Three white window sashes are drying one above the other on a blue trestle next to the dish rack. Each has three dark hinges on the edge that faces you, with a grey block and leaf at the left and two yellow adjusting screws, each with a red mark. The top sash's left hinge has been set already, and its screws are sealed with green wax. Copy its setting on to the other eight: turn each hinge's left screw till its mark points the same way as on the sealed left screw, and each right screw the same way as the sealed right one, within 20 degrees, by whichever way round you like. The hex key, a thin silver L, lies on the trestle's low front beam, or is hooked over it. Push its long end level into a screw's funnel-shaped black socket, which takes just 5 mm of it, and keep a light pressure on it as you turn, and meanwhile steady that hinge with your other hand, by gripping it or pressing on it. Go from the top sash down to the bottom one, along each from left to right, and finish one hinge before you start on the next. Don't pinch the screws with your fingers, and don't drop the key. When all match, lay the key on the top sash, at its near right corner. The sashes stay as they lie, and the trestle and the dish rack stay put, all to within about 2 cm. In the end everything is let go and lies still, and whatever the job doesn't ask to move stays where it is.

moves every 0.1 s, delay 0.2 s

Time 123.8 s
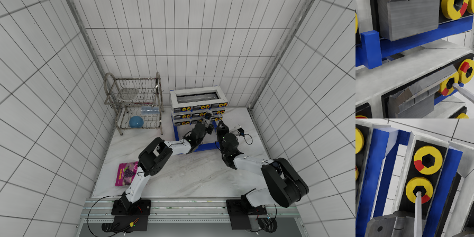C550 R564671383504502600524597497004 L552673393554501584584500446000

R501500502500498499497 L504494516
R502500504500497499497 L499496516
R502500505501495498497 L495498515
R501500505501495498497 L494498514
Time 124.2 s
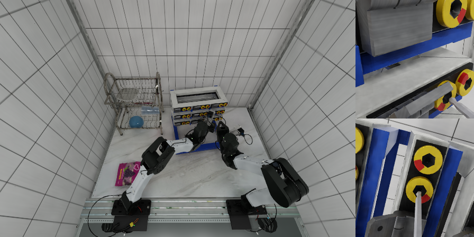C550 R565671383504502600524597497004 L555673396554500584584499446000

R499500504501496498497 L495497512
R497500503500497498497 L493497513
R497500504500497499497 L490497516
R497500505501497499497 L489497516
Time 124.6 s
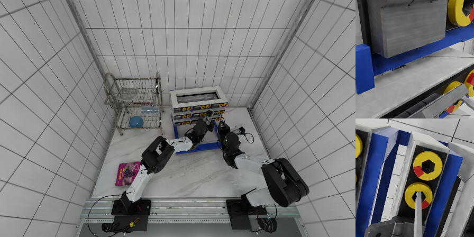C550 R566671384502502600525597498004 L555673398555501583583500445000

R497500505501497499497 L489497515499497501500
R497500504500497499497 L489497515499496501500
R497500504501497499497 L489497515499495501500
R497500504501497499497 L488496515500495501500
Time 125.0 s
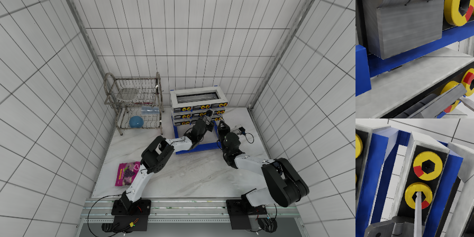C550 R566671384502502600525597498004 L555673398557501582582500443000

R497500504501497499497 L488497515500495501500
R496500504500497499497 L488497515500495500500
R496500504500497499497 L488497514500495500500
R496500504500497499497 L487497513500495500500
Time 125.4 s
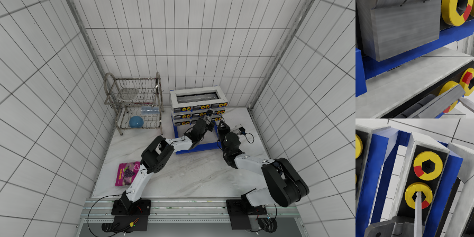C550 R566671384502502600525597498004 L555673398558502581581500442000

R496500504500497499497 L487497513501494499500
R496500504500497499497 L487497513501494499500
R497500499501497499497 L486497513501494499500
R498500494500497499497 L486497513501494499500
R497500490500499499497 L486497513501494499500
R497502486500502499497 L486497513501494499500
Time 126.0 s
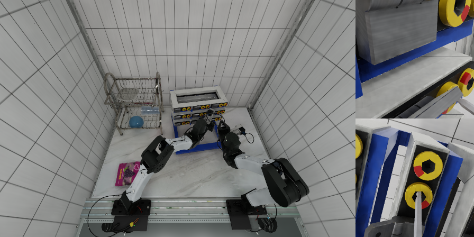C550 R566671384502502600525597498004 L556673398559503581581500441000

R499506488499504499497 L486497513501494499500
R497511492498506498497 L486497513501494499500
R499510496498508498497 L486497513501494499500
R501509499498506499497 L486497513501494499500
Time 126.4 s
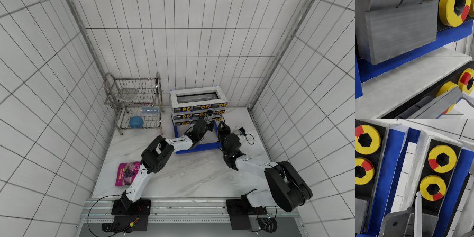C550 R564668382502500600524597500004 L556673398559503581581500441000

R502509503498503499497 L486497513501494499500
R503508506 L486497513501494499500
R502507507499500499497 L486497513501494499500
R500506508 L486497513501494499500
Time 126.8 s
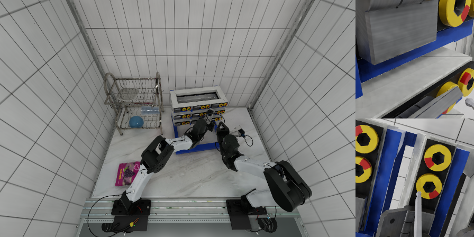C550 R564669381505500600525597498004 L556673398559503581581500441000

R501503508500498499497 L486497513501494499500
R499502507 L486497513501494499500
R499500506 L486497513501494499500
R497500505 L486497513501494499500
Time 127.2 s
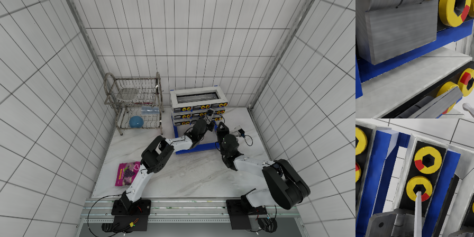C550 R565671382506502600526597497004 L556673398559503581581500441000

R498501505 L486497513501494499500
R498501505 L486497513501494499500
R499502504 L486497513501494499500
R499501503 L486497513501494499500
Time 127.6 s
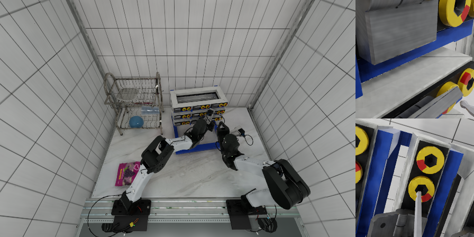C550 R565671382504501600525597498004 L556673398559503581581500441000

L486497513501494499500
L486497513501494499500
L486497513501494499500
L487497513501494499500
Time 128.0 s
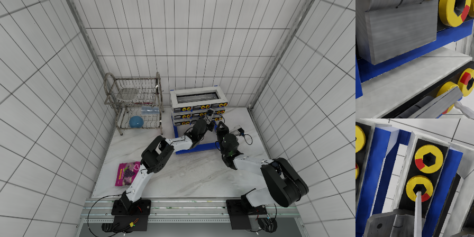C550 R564671383504501600526597498004 L556673398559503581581500441000

L486497513501494499500
R501501503499497503497 L486497513501494500500
R501501506499495506497 L487497513501494499500
R500502506499495507497 L486497513501494499500
R497503505499495506497 L486497513501494499500
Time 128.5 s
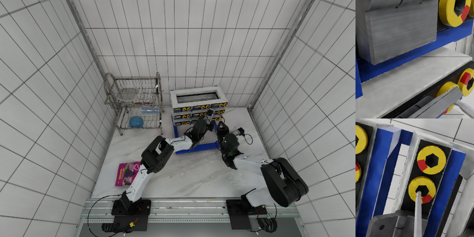C550 R565671383503501600526597498004 L556673398559503581581500441000

R496504505499496504497 L486497513501494499500
R496504505499496503497 L486497513501494499500
R496503504498497502497 L487497512501494499500
R496503503498497502497 L487497511501495499500
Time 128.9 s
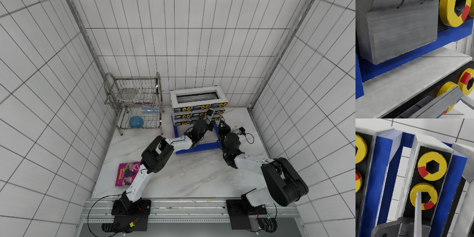C550 R566670384502500600522598500004 L556673398559502581581500441000

R496503503498497501497 L487497511501495499500
R496503503498497501497 L487497511501495499500
R495503503498497501497 L487497511501495499500
R496503503498497501497 L488497511501495500500
R496503503498497501497 L487497511501494499500
R497503495498497501497 L487497511501494499500
R498503487498497501497 L487497511501495499500
R499504481498497501497 L487497511501495499500
R500505476498498501497 L487497511501494499500
R502509477497499501497 L487497511501494499500
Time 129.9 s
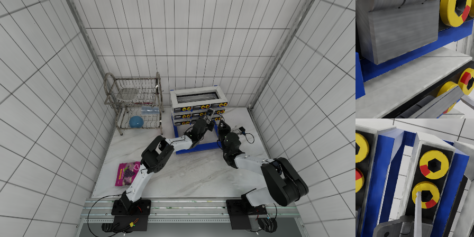C550 R566669384501499600521598501004 L556673398559502581581500441000

R500512482496499500497 L487497511501495499500
R499513484495499500497 L487497511501495499500
R499513485495499500497 L487497511501494499500
R499512484496499500497 L487497511501495499500
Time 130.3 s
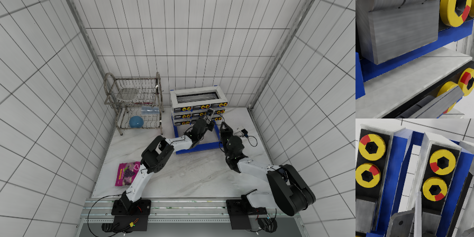C550 R567668379500497600520598503004 L556673398559502581581500441000

R500512484496500500497 L487497511501495499500
R500513485496500500497 L487498511501495499500
R501513487495500500497 L487497511501494499500
R501513489495500500497 L487497511501494499500
